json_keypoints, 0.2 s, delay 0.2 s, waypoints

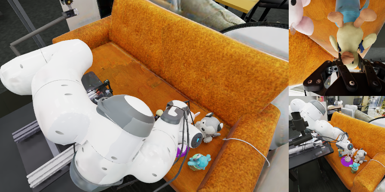R 359 -167 193, 16 75 -64, -98 16 -6, 40. Camera 1 -451 1056, 35 43 -83, 78 -63 0
{"arm": {"points": [339.0, -257.0, 270.0, 388.1, -171.7, 195.2, 329.3, -162.0, 191.5]}}

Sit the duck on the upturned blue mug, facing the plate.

{"arm": {"points": [345.7, -249.0, 265.8, 376.0, -160.0, 190.6, 356.3, -157.0, 188.8]}}
